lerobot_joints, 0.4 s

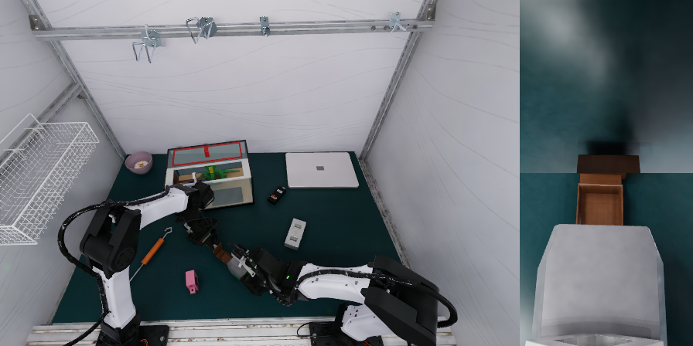R joints 60 78 29 -1 5 5, 174 -28 43, 39 51 -76, 79 -61 0, 58. L joints -26 114 77 -60 26 -78, 268 94 40, -28 -35 -90, 79 -61 0, 13. Camera -129 -75 856, 67 0 -74, -2 -100 -2
{"right_j1.pos": 60.3, "right_j2.pos": 78.0, "right_j3.pos": 29.0, "right_j4.pos": -1.4, "right_j5.pos": 4.7, "right_j6.pos": 5.1, "right_grip.pos": 62, "left_j1.pos": -26.1, "left_j2.pos": 113.7, "left_j3.pos": 77.2, "left_j4.pos": -60.1, "left_j5.pos": 25.6, "left_j6.pos": -78.2, "left_grip.pos": 14}

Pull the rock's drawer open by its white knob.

{"right_j1.pos": 60.7, "right_j2.pos": 78.2, "right_j3.pos": 29.2, "right_j4.pos": -2.1, "right_j5.pos": 5.2, "right_j6.pos": 5.9, "right_grip.pos": 18, "left_j1.pos": -23.4, "left_j2.pos": 115.8, "left_j3.pos": 79.1, "left_j4.pos": -61.5, "left_j5.pos": 25.7, "left_j6.pos": -74.7, "left_grip.pos": 4}
